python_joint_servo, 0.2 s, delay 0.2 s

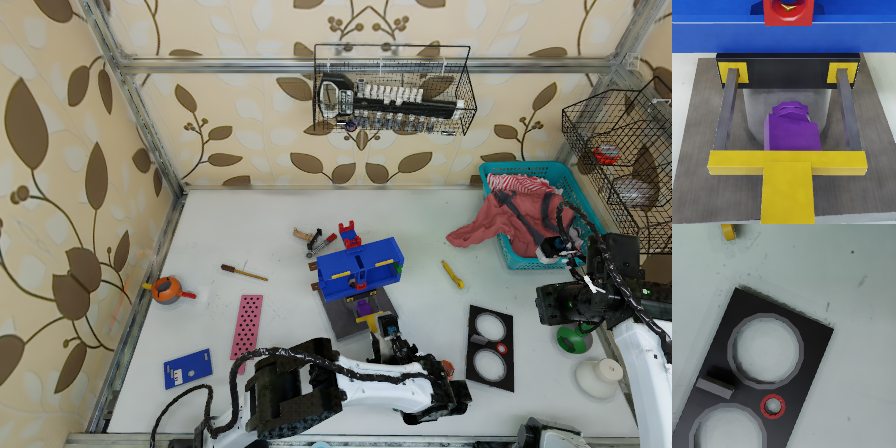R joints -11 60 66 -69 -9 -17, 237 -328 215, 46 7 -88, 13 -99 -1, 5. L joints -80 124 87 -72 -65 -109, 216 -19 103, 87 28 -40, 30 -95 0, 17. Camera -120 54 893, 63 2 -78, 1 -100 -2
right.servo_j([-0.195, 1.044, 1.154, -1.209, -0.159, -0.290])
right.gripper.move(0.005)
left.servo_j([-1.390, 2.158, 1.515, -1.254, -1.131, -1.911])
left.gripper.move(0.017)

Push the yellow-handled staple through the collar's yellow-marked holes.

left.servo_j([-1.353, 2.136, 1.481, -1.166, -1.148, -1.831])
left.gripper.move(0.000)
